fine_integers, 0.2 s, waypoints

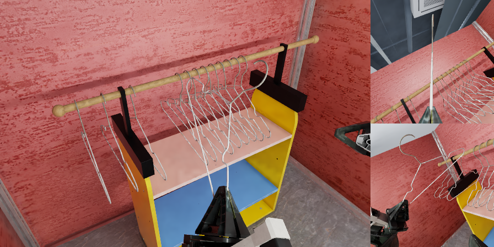R 212 -103 629, 56 81 18, 77 -43 -46, 70. L 226 174 618, 69 -48 55, -15 -83 -53, 2. Camera -2 351 952, 73 -37 -57, -47 -88 -3
21183,-10264,62944,-14992,-3623,-13784,7000,22606,17415,61779,-11624,8847,-26979,200

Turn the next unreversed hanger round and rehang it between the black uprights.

21112,-10284,62984,-14902,-3684,-13865,7006,22281,14692,61316,-4560,14474,-22587,0
